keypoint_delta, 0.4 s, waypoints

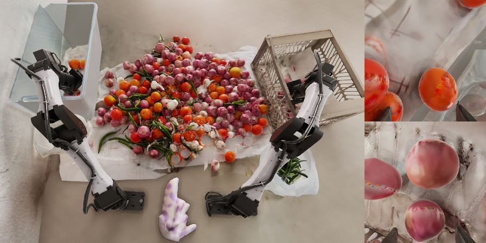R 511 788 429, 0 94 34, 31 32 -89, 57. L -469 777 466, 11 93 36, 69 -33 65, 62. Camera 837, 1 94 34, 100 -1 0

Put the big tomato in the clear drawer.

R500498500502501496499498504 L502488497501499505496502498
